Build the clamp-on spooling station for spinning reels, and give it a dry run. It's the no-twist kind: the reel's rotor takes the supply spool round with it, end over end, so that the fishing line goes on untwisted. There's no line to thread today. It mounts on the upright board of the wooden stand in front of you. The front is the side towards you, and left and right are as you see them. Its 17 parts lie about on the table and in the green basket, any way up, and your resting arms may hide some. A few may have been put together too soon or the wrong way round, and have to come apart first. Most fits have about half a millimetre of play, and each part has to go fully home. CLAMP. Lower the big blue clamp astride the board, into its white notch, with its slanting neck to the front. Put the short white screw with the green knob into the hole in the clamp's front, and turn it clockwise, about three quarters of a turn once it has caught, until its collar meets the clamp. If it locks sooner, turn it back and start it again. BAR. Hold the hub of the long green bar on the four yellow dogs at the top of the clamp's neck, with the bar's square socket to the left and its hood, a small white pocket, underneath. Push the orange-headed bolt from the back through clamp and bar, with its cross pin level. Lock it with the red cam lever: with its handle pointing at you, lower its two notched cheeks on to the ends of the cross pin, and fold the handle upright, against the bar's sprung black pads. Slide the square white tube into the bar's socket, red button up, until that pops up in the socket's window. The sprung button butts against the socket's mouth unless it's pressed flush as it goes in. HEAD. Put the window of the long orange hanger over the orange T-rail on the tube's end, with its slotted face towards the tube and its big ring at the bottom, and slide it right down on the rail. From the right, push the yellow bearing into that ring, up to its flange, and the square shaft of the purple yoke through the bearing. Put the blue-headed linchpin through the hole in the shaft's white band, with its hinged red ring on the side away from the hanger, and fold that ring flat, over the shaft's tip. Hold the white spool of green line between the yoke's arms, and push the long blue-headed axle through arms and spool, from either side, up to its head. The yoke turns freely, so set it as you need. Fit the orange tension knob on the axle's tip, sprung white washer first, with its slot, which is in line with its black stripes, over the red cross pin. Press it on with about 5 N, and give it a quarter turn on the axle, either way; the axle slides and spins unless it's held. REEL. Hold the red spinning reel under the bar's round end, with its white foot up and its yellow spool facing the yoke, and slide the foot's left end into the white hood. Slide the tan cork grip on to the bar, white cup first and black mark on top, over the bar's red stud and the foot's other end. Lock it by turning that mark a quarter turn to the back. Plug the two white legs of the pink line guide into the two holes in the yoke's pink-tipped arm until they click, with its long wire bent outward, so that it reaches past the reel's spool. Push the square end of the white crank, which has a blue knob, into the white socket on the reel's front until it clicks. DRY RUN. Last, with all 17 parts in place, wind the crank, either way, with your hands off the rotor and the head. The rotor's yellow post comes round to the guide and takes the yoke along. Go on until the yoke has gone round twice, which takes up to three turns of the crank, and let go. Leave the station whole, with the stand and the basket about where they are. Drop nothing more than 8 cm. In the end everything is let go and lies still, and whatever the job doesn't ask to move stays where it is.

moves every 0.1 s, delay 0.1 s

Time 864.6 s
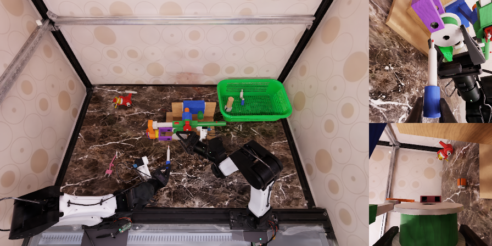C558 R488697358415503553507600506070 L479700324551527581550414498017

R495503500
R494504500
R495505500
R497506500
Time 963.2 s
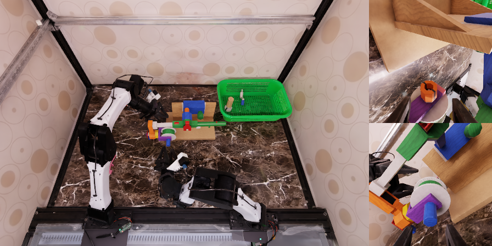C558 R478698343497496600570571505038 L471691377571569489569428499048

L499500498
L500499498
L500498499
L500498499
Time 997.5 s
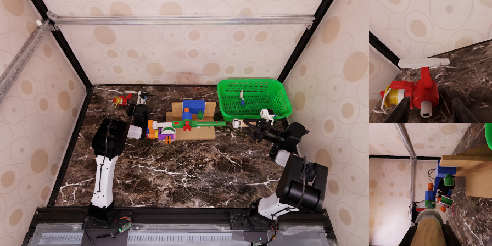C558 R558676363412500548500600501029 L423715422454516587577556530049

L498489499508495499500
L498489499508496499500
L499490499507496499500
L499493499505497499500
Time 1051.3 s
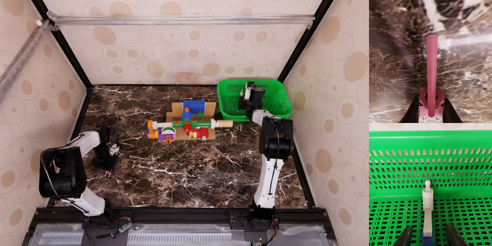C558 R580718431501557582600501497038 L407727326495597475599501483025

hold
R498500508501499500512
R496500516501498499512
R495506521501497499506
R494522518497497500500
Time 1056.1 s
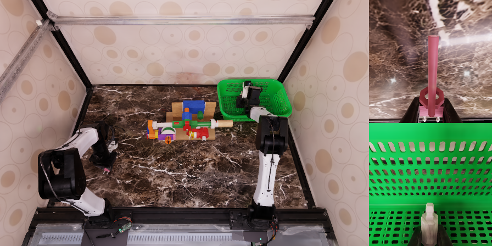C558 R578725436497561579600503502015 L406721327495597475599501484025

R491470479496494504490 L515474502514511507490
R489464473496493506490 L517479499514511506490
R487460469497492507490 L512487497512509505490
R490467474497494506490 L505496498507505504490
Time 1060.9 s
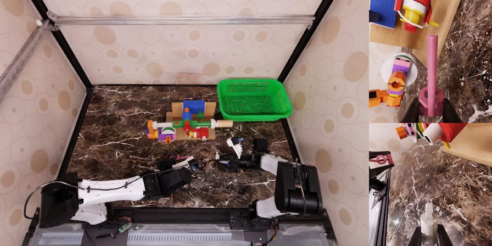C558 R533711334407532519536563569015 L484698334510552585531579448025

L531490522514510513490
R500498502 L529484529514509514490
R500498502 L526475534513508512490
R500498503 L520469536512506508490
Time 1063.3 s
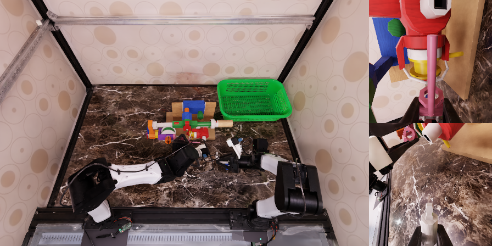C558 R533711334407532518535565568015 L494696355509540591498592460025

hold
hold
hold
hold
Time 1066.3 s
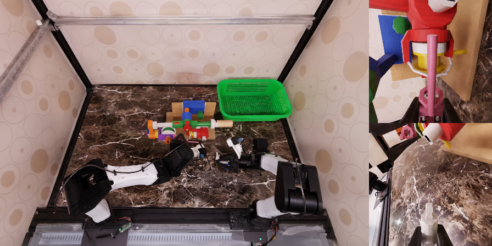C558 R533710334407532518535565568015 L492696356513538592501592462025

L497500500
L498500500
hold
hold
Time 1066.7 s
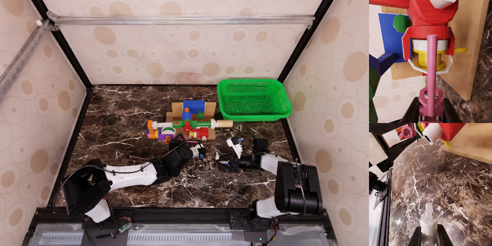C558 R533710334407532518535565568015 L491696356513538592501592462025

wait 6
L496503500501498502490
L494505499501496503490
L492506499502495505490
L492506499502495504490
L497504499501495503490
L500501500501494502490
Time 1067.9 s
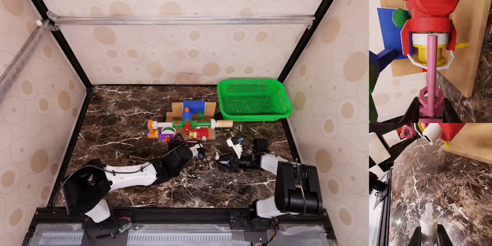C558 R533710334407532518535565568015 L490696356510537592500593463025

L501499500501494502490
L501500502501493502490
L500501502501492503490
L501501503501492502490
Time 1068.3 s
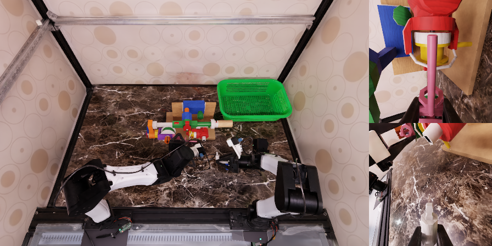C558 R533710334407532518535565568015 L490695356507537593500593463025

L502500503501493502490
L499500503502494501490
L496501502502495501490
L493501502502495501490
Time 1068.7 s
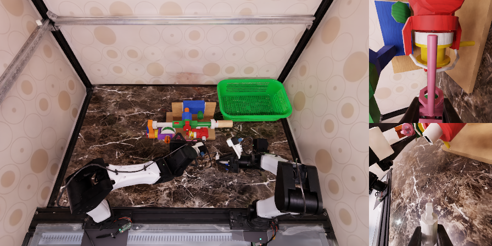C558 R533710334407532518535565568015 L490695356503537593500593463025

L494502501501496501490
L492503501501496502490
L490505501501495503490
L487506501501495503490
L487505502501495503490
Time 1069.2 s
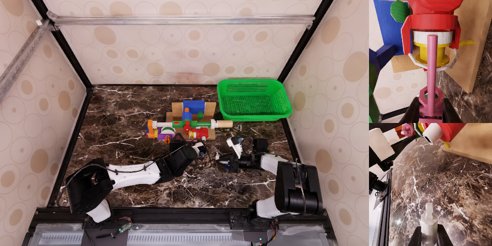C558 R533710334407532518535565568015 L489695356502537593500593463025

L487504502501495503490
L487503503501496502490
L486502502501496502490
L486502502501496503490
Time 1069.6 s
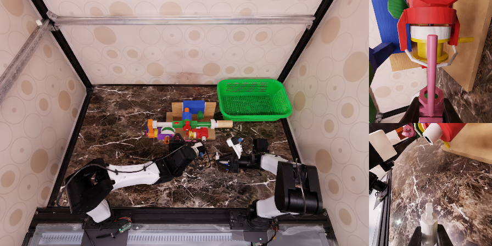C558 R533710334407532518535565568015 L488696356502537593500593463025

L487503502501496503490
L486503503501496503490
L485503503500495503490
L484503503500494504490
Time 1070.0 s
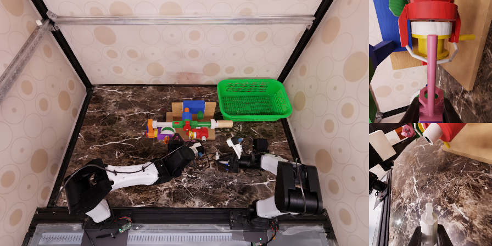C558 R533710334407532518535565568015 L488695356502536593500593464025

L484504503500494505490
L483504503500494505490
L482505503500494505490
L482505503500493506490
L484505503500494505490
L486505503500495504490
L486505504500495504490
L486505504500494504490
L486505503500494504490
L486505503500494504490
L486505503500494504490
L486505503500494504490
L486505503500495504490
L486504503500495504490
L493502502500497502490
L499501501500499500490
L503500500500501499490
L506498500500502498490
L508498499500503497490
L509497499500503497490
L508497500500503497490
L508497500500502497490
L508497500500502497490
L508497500500502497490
L505498500500502498490
L502499500500501499490
L499500500500499500490
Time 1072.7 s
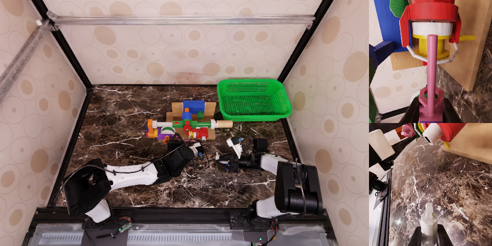C558 R533710334407532518535565568015 L488695356503537593500593463025

L497500500
L498500500
L498500500
L498500500
L498500500
L498500500
L498500500
L498500500
L498500500
L498500500
L498500500
L498500500
L498500500
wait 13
L509498498500503499490
L518496496500507496490
L518496496500507496537
L517496496500507496537
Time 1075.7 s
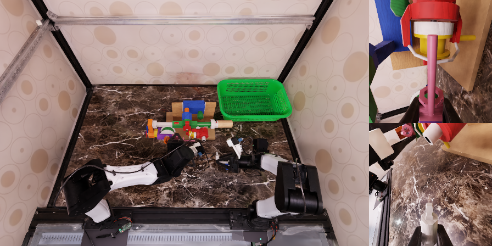C558 R533710334407532518535565568015 L487695356503537593501593463028

L515498494499506497529
L514500493498505498500
L515498486498506497500
L518495480499507496500
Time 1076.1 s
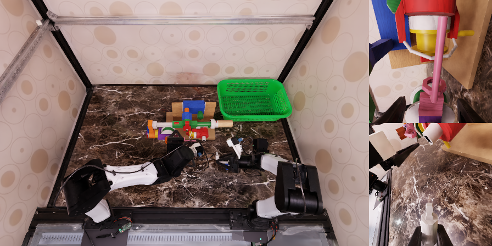C558 R533710334407532518535565568015 L486696356501538593499593462060

L520490477499508494500
L522490476499508494500
L520492482499507494500
L515495487499505496500
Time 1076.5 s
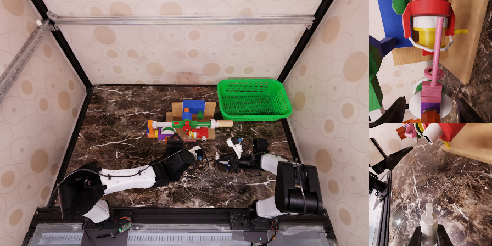C558 R533710334407532518535565568015 L487694351502537593500593463060

L511496491500504497500
L509496492500504497500
L509495492500504497500
L509496492500503497500
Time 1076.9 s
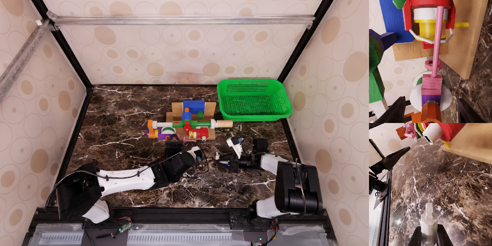C558 R533710334407532518535565568015 L484693350499537593500593463060

L510496492500503497500
L512497493499504497500
L515497493499506496500
L518497493499507496500
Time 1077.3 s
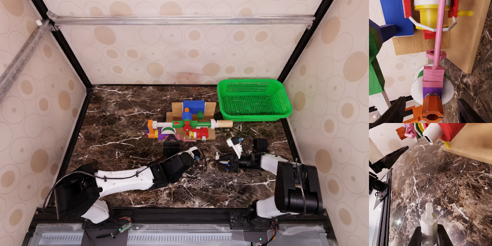C558 R533710334407532518535565568015 L482693350495536593499593464060

L519497493499507495500
L519498493499507495500
L519498494499507495500
L518498495499506495500
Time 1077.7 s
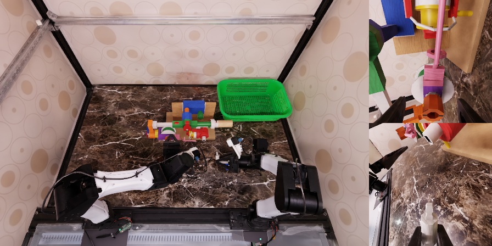C558 R533710334407532518535565568015 L483692349497536593499593464060

L514498498499505496500
L510498499499503497500
L507498500500502498500
L505498501
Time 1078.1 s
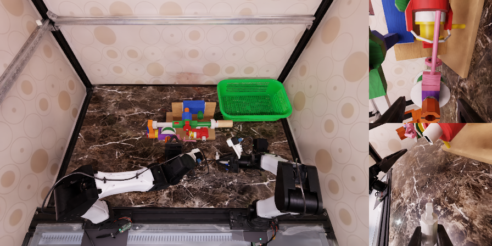C558 R533710334407532518535565568015 L485693348501537593500593463060

L503497501
L502498501
hold
hold
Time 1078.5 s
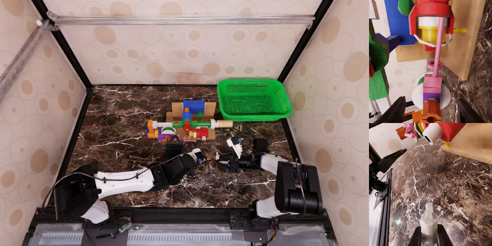C558 R533710334407532518535565568015 L486692348503537593501593463060

hold
hold
hold
hold
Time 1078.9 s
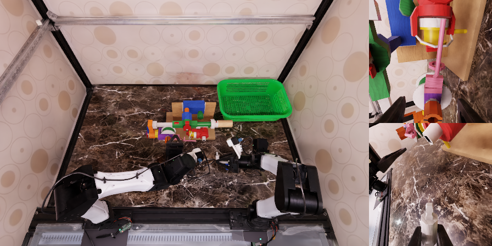C558 R533710334407532518535565568015 L487692348503537593501593463060

hold
R498498499495500503490 L496495492496495495500
R495495497490500506490 L492489485492491490500
R493492496485501509490 L493486482489488486500
R492490496482501511490 L490487482487486485500
R489490497481500512490 L485491485485484486500
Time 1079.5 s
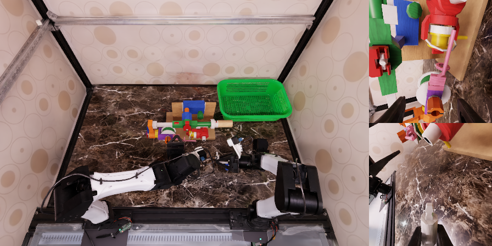C558 R532709334406528517533572561015 L489686345501543590515589457060

R487490497480500513490 L482495486483483487500
R487490502480500513490 L479500488482481489500
R487489506481500513490 L478504490482480491500
R486490503479500514490 L482506493482480492500
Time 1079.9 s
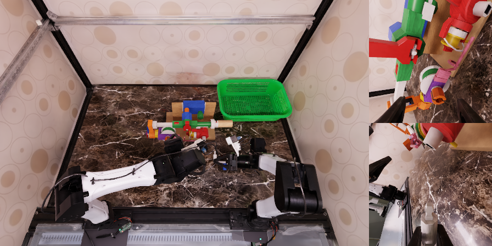C558 R529706333403521513525584548015 L488680342498553585534580451060

R486491500478500514490 L484505497484481492500
R485488499477498513490 L485503497485482492500
R486481503478497512490 L485503495487484493500
R485480508479496510490 L486507494490488497500
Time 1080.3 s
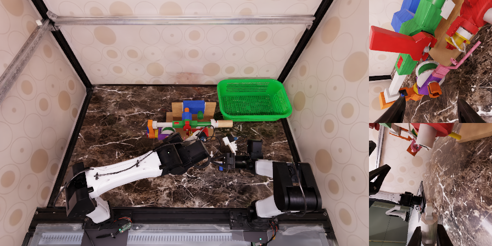C558 R525704332401512509514595527015 L488677343492564577552568449060

R484483508478495508490 L486509494492492500500
R486488512483496505490 L487511495494495503500
R490490514489498503490 L489509497496496503500
R494491515494499502490 L491508499497497503500
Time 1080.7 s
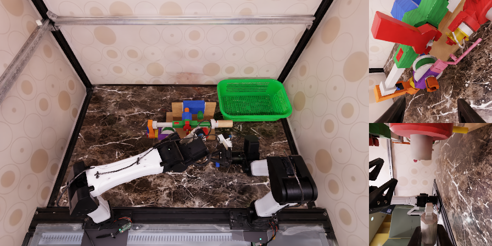C558 R520701334400506503506600505015 L487677342490568573557564448060

R495491516 L492507499497497503500
R495493515499500501490 L493506500498498503500
R494495513499500501490 L495503500
R494496513 L497501500
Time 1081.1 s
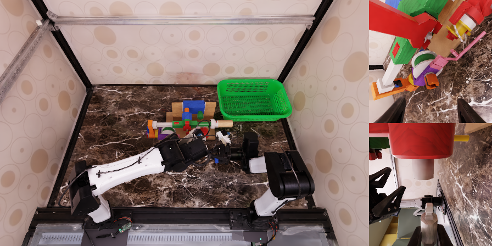C558 R519699337400504502504600499015 L485679341487569571557564448060

R495496513500501501490
R496495511
R497497508
R497497507504501500490
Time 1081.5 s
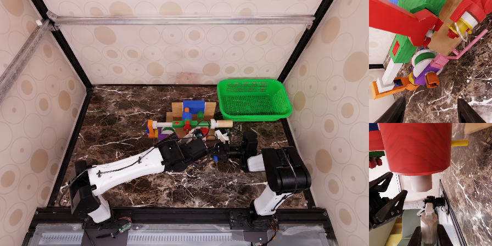C558 R518698339400503501503600495015 L485679341486569571557564448060

R498498506504501500490
R498499506503501500490
R498500505503501500490
R499500504
